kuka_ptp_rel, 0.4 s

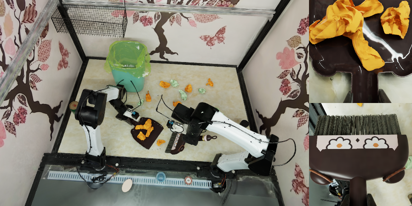R joints 59 76 76 -92 0 -11, 101 -138 198, -2 -2 -100, 94 -34 -1, 21. L joints -10 111 64 -57 34 115, 252 164 21, -31 -50 -81, -86 52 0, 29. Camera -177 28 983, 51 1 -86, 5 -100 2

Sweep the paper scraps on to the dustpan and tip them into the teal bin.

R: PTP_REL {A1 0.00, A2 0.00, A3 -0.11, A4 0.00, A5 0.00, A6 0.01}
R: GRIP(0.0)
L: PTP_REL {A1 -0.01, A2 -0.12, A3 -0.05, A4 -0.02, A5 0.00, A6 -0.01}
L: GRIP(0.0)
